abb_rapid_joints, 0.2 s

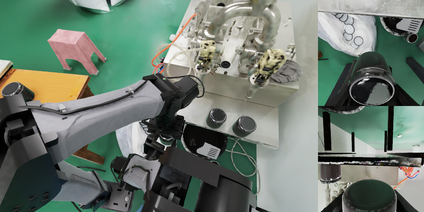R joints 76 124 66 -45 70 -75, 223 39 28, 89 -31 -35, 32 95 -1, 62. L joints -41 96 69 -62 2 -34, 223 38 76, -2 -1 -100, -11 -99 2, 62. Camera 51 -1 582, 47 15 -87, 16 -98 -8
T_ROB_R: MoveAbsJ [76.5,124.0,65.8,-45.5,69.8,-75.1], vmax, fine, tool0;
T_ROB_R: g_MoveTo 62.1;
T_ROB_L: MoveAbsJ [-40.6,96.4,69.0,-62.3,2.3,-34.0], vmax, fine, tool0;
T_ROB_L: g_MoveTo 62.0;

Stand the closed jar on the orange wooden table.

T_ROB_R: g_MoveTo 50.3;
T_ROB_L: g_MoveTo 46.3;
